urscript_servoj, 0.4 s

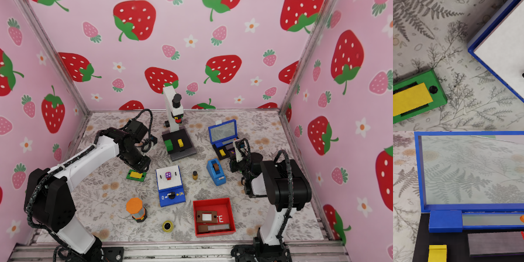R joints 3 104 25 59 -17 -6, 407 -239 65, 89 33 -32, 35 -94 1, 23. L joints -25 97 79 -63 2 10, 307 155 123, 14 -10 -98, -58 -81 0, 42. Camera -141 -67 884, 64 -1 -77, -2 -100 -1
servoj([0.0503, 1.8110, 0.4400, 1.0284, -0.2948, -0.1130]) # right
rq_move(192) # right
servoj([-0.4427, 1.6922, 1.3794, -1.0922, 0.0275, 0.1732]) # left
rq_move(142) # left

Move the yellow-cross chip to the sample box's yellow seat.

servoj([0.0438, 1.8277, 0.4174, 1.0326, -0.3292, -0.1222]) # right
rq_move(208) # right
rq_move(143) # left
